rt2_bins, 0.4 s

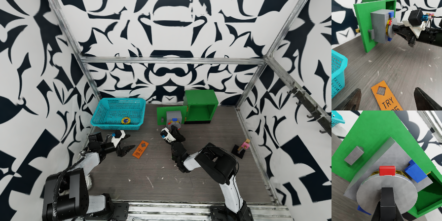R 420 -29 132, 100 4 -1, 4 -71 70, 14. L 317 228 155, 49 -83 -27, -86 -51 0, 76. Camera -60 27 873, 65 0 -76, 2 -100 1

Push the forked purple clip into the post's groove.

0 135 128 128 130 126 126 255 128 128 128 128 128 128 49
